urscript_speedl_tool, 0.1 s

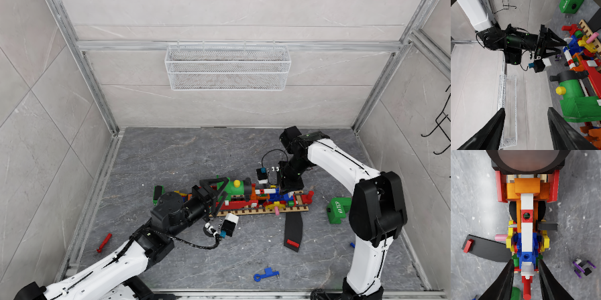R 202 773 469, -22 98 -3, -8 1 100, 34. L 0 626 378, 74 10 67, -6 99 -9, 61. Camera 888, 1 77 64, 100 -1 0

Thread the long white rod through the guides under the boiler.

speedl(in_tool([0.001, -0.002, -0.054, -0.02, 0.04, 0.01]), a=5) # right
rq_move(160) # right
speedl(in_tool([0.000, 0.000, 0.000, 0.00, 0.00, 0.00]), a=5) # left
rq_move(90) # left
